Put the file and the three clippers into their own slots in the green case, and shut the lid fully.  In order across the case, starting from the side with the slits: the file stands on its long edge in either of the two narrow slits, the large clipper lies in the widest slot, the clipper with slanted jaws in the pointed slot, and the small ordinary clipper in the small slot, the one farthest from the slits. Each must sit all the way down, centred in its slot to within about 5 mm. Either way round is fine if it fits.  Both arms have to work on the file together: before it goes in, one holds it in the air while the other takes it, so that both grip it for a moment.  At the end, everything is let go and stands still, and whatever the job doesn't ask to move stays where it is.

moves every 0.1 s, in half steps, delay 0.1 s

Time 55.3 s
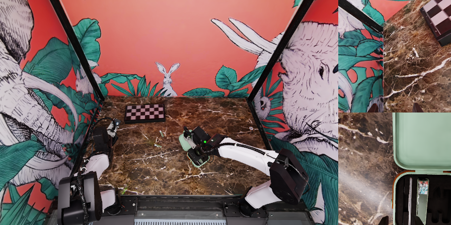C551 R531698342479594527582501558022 L415685372473544586577564492034

R462506523498516492500
R457506525499514494500
R450502535502512495500
R434502547503512496500
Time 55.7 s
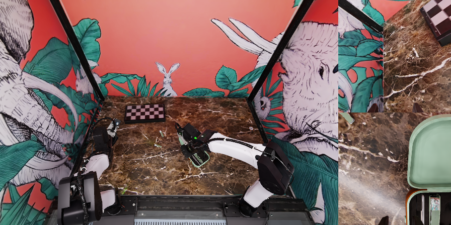C551 R523698347481594528585501553022 L415685372473544586577564492034

R431506551503512496500
R433508550503512496500
R437508550503512496500
R442512555502512495500
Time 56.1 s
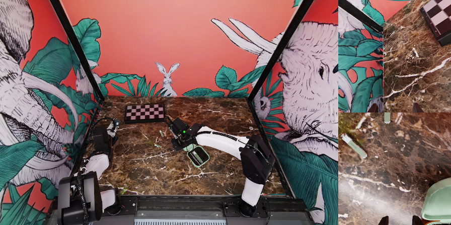C551 R511697356480593530587502550022 L415685372473544586577564492034

R444516558502512495500
R448520563502512495500
R453526565501510493500
R461528567501510493500
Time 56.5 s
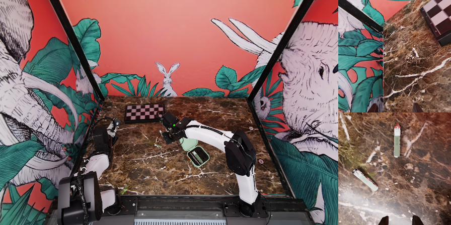C551 R500697366480592533588503547022 L415685372473544586577564492034

R469530566501510493500
R483530548500510491500
R495536540498510492500
R498542532498510492500
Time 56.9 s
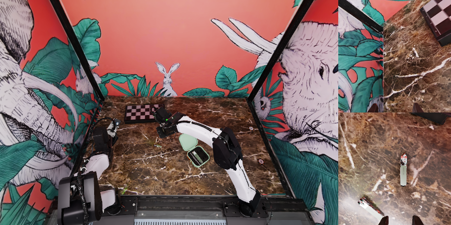C551 R493699375480592535589503545022 L415685372473544586577564492034

R496544529499508494500
R497544526499508494500
R498538523501508493500
R497532521502508495500
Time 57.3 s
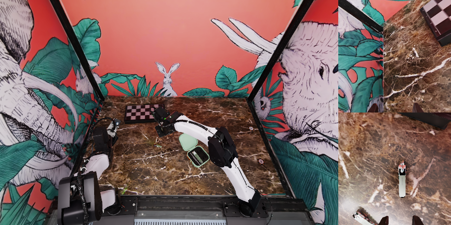C551 R491703378481592534590502544022 L415685372473544586577564492034

R499530521502508495500
R499532521502508495500
R498532523502508495500
R501532521500508496500
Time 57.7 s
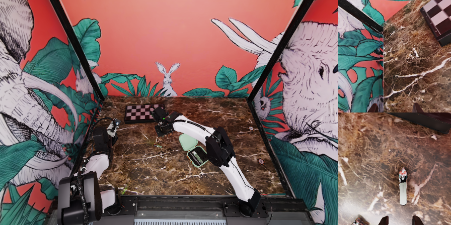C551 R490704380481592535590502543022 L415685372473544586577564492034

R503528516500508496500
R505524511500506496500
R504520509500506496500
R503520507500506496500
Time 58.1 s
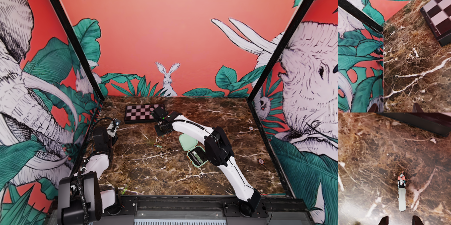C551 R490706382481592535591502542022 L415685372473544586577564492034

R503520507500506496500
R504520505500504496500
R504514503
R504506503
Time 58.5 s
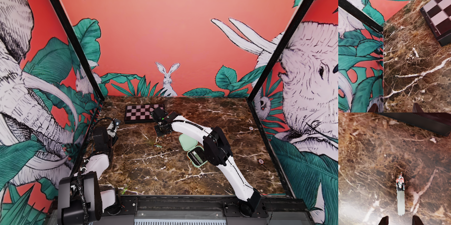C551 R490708382483592535591501541022 L415685372473544586577564492034

hold
hold
hold
R496510506500498500500
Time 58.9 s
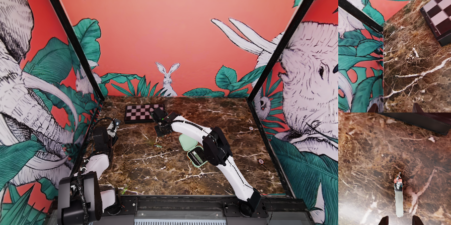C551 R490708382484592536591500540022 L415685372473544586577564492034

R494520512500496500500
R494528514499494498500
R493530512499492498500
R493520508500492500500
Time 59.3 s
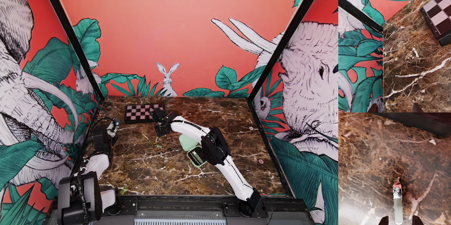C551 R490711384485592536592500540022 L415685372473544586577564492034

R492514506501492502500
R490510507502492504500
R488514508501494502500
R490520507501494502500
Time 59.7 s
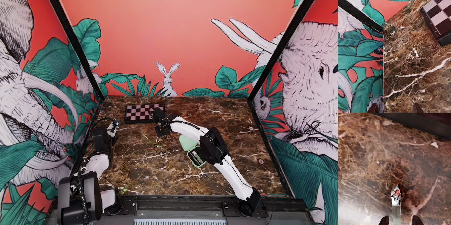C551 R490713385485592536591499541022 L415685372473544586577564492034

R489520505499494503500
R492512502499494503500
R492506502499494503500
R491502500499494503500
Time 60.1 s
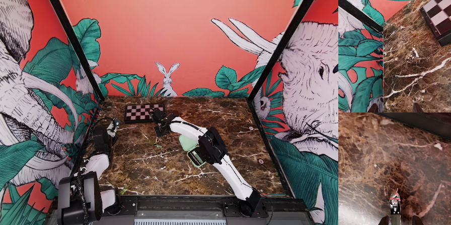C551 R490716386485592536591499541022 L415685372473544586577564492034

R491502500499494503500
R492502497499494503500
R492504497499494503500
R492504497
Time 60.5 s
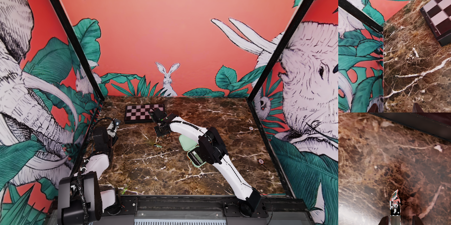C551 R489715386484592536591499542022 L415685372473544586577564492034

R494504496
R496504497
R498504496
R501506497
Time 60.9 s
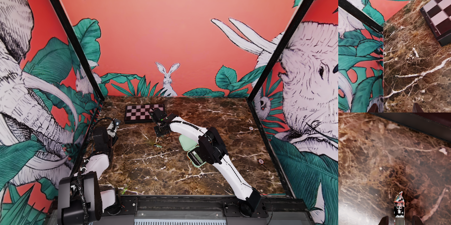C551 R489715386483592535590500544022 L415685372473544586577564492034

R501504497
R503506496
R504504498
R503504496
hold
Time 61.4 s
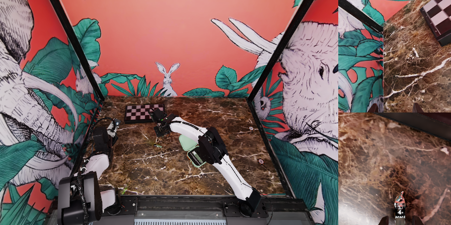C551 R488716386483592535590500544022 L415685372473544586577564492034

hold
R500502496
R495502494
R496502495
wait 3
R500498500500500500478
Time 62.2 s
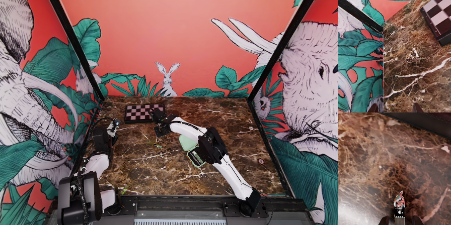C551 R489716386483592535590500544022 L415685372473544586577564492034

R500498500500500500478
R500498500500500500491
R500498500500500500491
R500498500500500500491
R503468496
R507438492
R521400488
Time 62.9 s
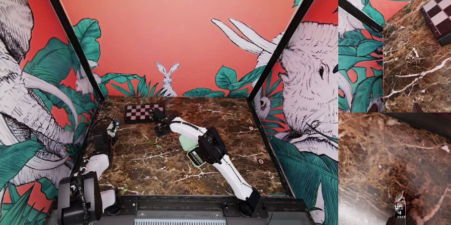C551 R489716386484592534590500544010 L415685372473544586577564492034

R531364485
R550338476506498504491
R537354484510496506491
R551366471508494507491
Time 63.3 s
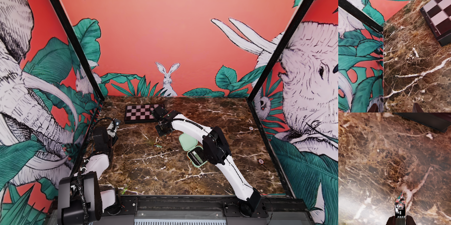C551 R493705382485593532590499544010 L415685372473544586577564492034

R563410465504494505491
R579442451500494500491
R574444456504492505491
R564442463509492509491
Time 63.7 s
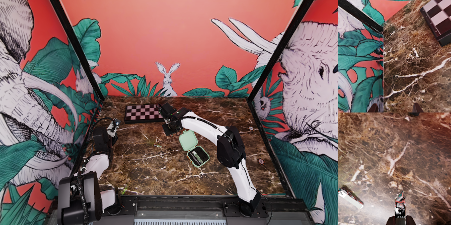C551 R504696375487594531589498546010 L415685372473544586577564492034

R562444463511492510491
R561448464512492512491
R538454477512492512491
R538460477510492511491
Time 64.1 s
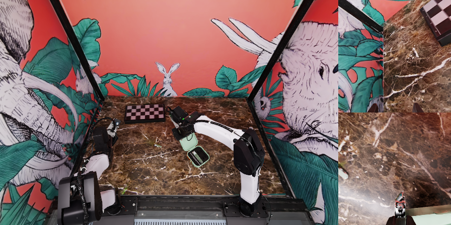C551 R517693367487594530588497547010 L415685372473544586577564492034

R543464475510492511491
R562470459509492509491
R545464474509494509491
R540470476511492510491
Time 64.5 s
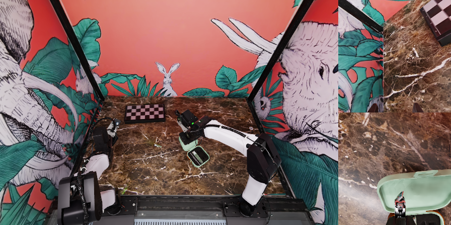C551 R526693361486594530587498549010 L415685372473544586577564492034

R542484476510492511491
R562500459508492507491
R542488476508492507491
R531494481511492508491
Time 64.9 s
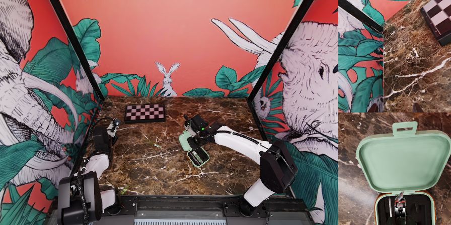C551 R536695355485594530586498550010 L415685372473544586577564492034

R527510483511492510491
R540530472508492507491
R530518483508492507491
R513510498511492510491
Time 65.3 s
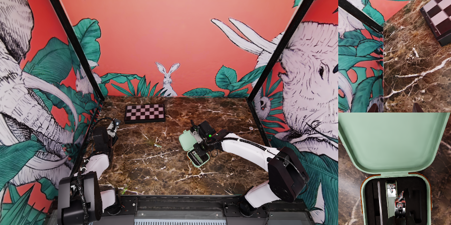C551 R543701349485594529586498552010 L415685372473544586577564492034

R503508505512492512491
R504512503511494510491
R502508504510494511491
R497500508511494510491
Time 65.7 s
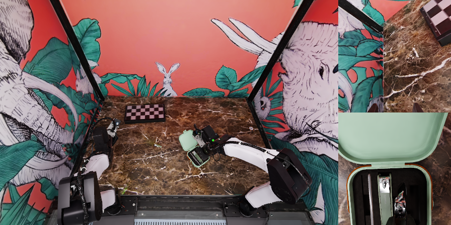C551 R546706347484594529585498553010 L415685372473544586577564492034

R495496509511494510491
R495494509511496508491
R498496505509496509491
R500496504508496507491
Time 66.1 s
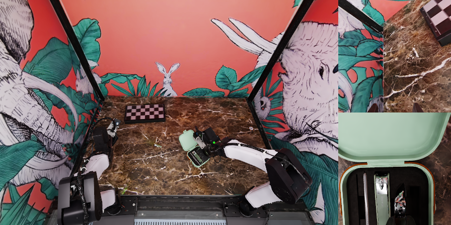C551 R547709347482594530584498554010 L415685372473544586577564492034

R500500504508496507491
R496494506508496507491
R495488507508496507491
R494486505505496506491
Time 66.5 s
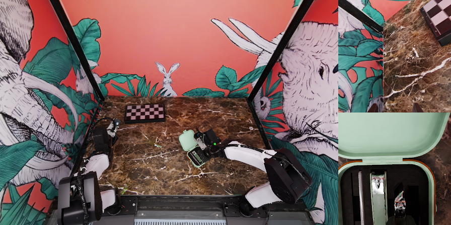C551 R548711347482593531584498554010 L415685372473544586577564492034

R494486505505496506491
R495486504505498506491
R495486504505498506491
R495486503504498505491
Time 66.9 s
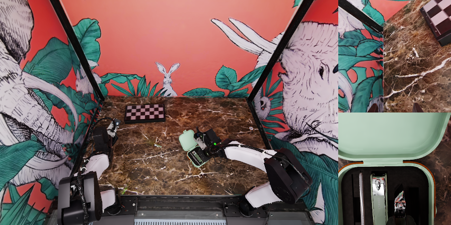C551 R547711347481593531584499555010 L415685372473544586577564492034

R496488502504498505491
R496492502
hold
hold
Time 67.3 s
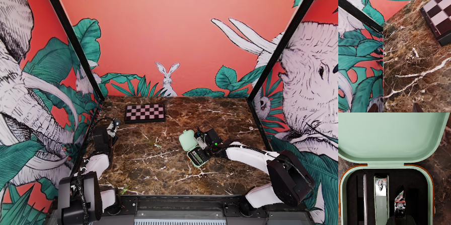C551 R547709348479592533583499556010 L415685372473544586577564492034

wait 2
R503506501
R503512501497498499491
R503516501
R500518500
R499522498
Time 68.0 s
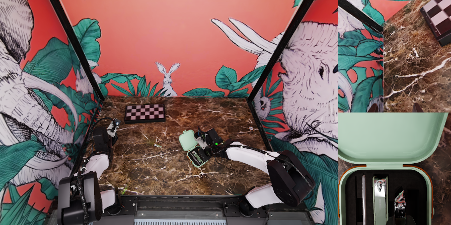C551 R547709348478592534583500556010 L415685372473544586577564492034

R501526497
R501526497
R501524497
R502524499
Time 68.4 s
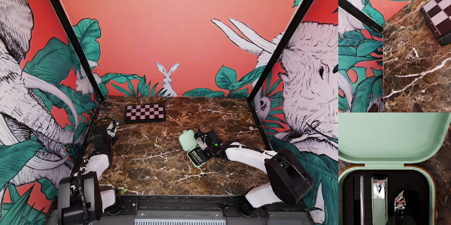C551 R547711348478592533583500556010 L415685372473544586577564492034

R500524500
R500520500
R502516499
R501512497
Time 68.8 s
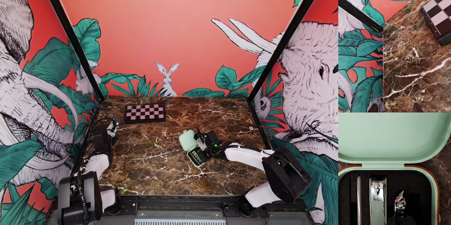C551 R547713348478592533583500556010 L415685372473544586577564492034

R501512497
R501512497
R501512497
R501510497
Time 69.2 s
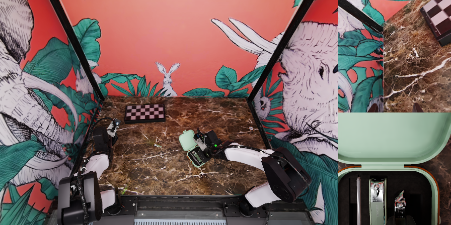C551 R547714348478592533583500556010 L415685372473544586577564492034

R501506497
hold
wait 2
R500500500500500500514
R500500500500500500506
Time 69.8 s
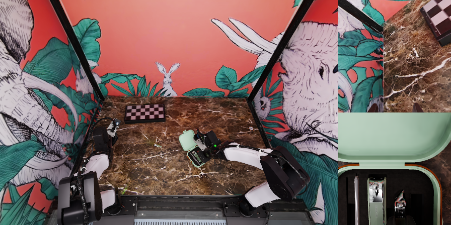C551 R547714348478592532583500556010 L415685372473544586577564492034

hold
hold
hold
hold
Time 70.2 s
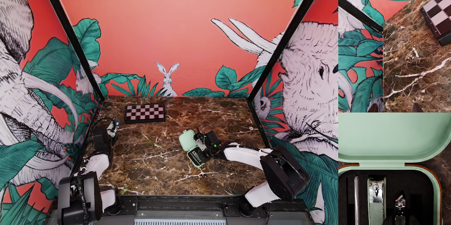C551 R547714348478592532583500556016 L415685372473544586577564492034

hold
R502494495
R506488490
R504458485
R499430480
R478420468500492500508
R455424462501484497508
R449442449497480495505
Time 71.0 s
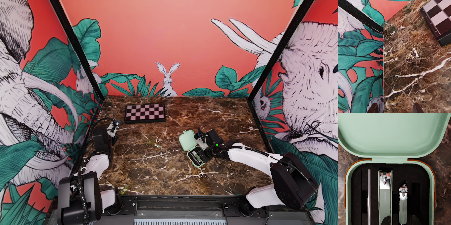C551 R546706345477592532581500559021 L415685372473544586577564492034

R442460461495480494500
R436466482497482493500
R428468499499482494500
R423480506499482494500
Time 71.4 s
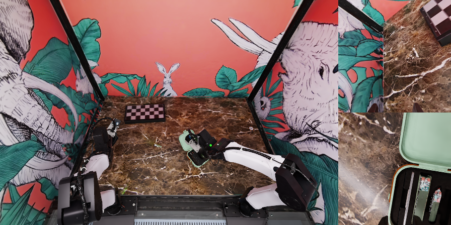C551 R534701340473593527571501570023 L415685372473544586577564492034

R423486510498480492500
R423488515499478494500
R420488518499476494500
R420488518499474494500
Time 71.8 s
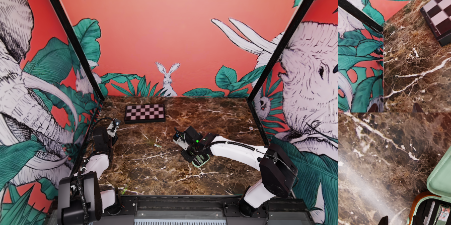C551 R521700342473594522564500577023 L415685372473544586577564492034

R421488516499474494500
R421492520497472495500
R424496523497470495500
R424498527497470495500
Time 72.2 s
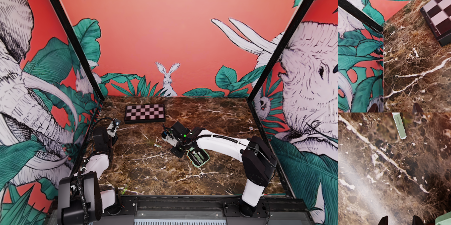C551 R507699347472594519554499584023 L415685372473544586577564492034

R432504535496472495500
R439506540495472494500
R451508541495474494500
R468506531495480494500
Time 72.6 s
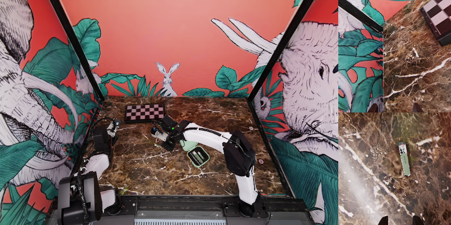C551 R495701355470594515542499591023 L415685372473544586577564492034

R481514520495482494500
R488518512495484494500
R487522511496484495500
R488522508496486495500
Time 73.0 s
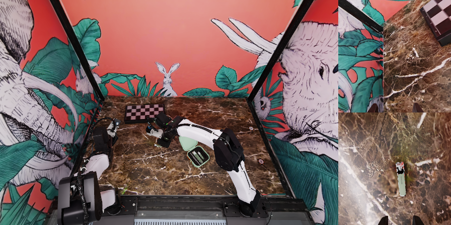C551 R490703360471595512534499594023 L415685372473544586577564492034

R490516507496488497500
R491510509496490497500
R493508508496492497500
R493508508496492497500
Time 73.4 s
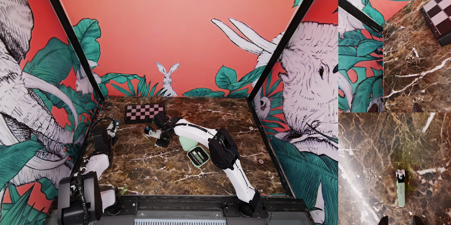C551 R488707361471595510529499596023 L415685372473544586577564492034

R494510505496492497500
R496508502495494498500
R498504501496496500500
hold
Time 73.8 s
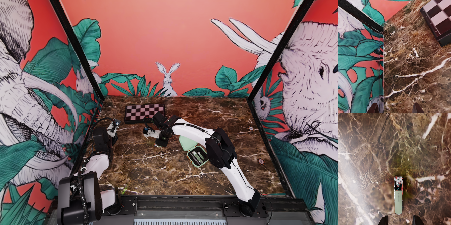C551 R487709363471595508526499597023 L415685372473544586577564492034

hold
hold
hold
hold
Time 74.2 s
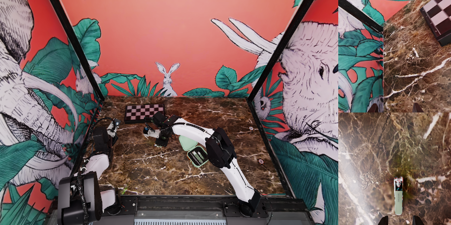C551 R487708363471595508526500597023 L415685372473544586577564492034

hold
hold
hold
hold
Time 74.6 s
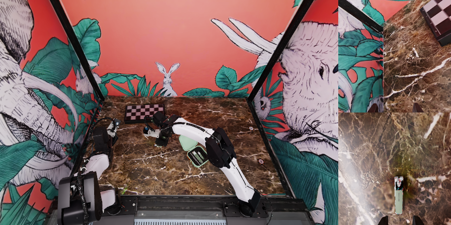C551 R487708362471596507525501597023 L415685372473544586577564492034

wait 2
R494512501
R488522499
R485528501
R483526502
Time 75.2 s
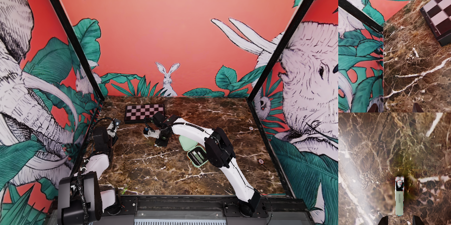C551 R487710362472596506525501597023 L415685372473544586577564492034

R485516505
R483510506
R482508504
R482512504
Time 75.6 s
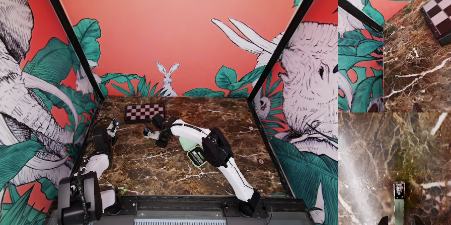C551 R486714363473596505525502597023 L415685372473544586577564492034

R484516503
R485512501
R487506500
R487500500
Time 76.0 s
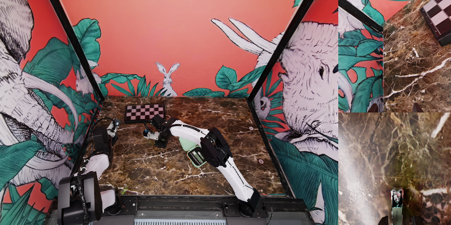C551 R486716363473596506525502597023 L415685372473544586577564492034

R488500499
R489500496
R489500496
R491500495
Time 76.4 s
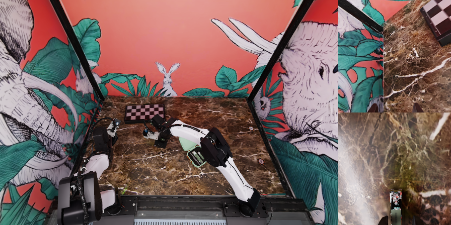C551 R485716364472596506525501597023 L415685372473544586577564492034

R494502496
hold
hold
R504502500
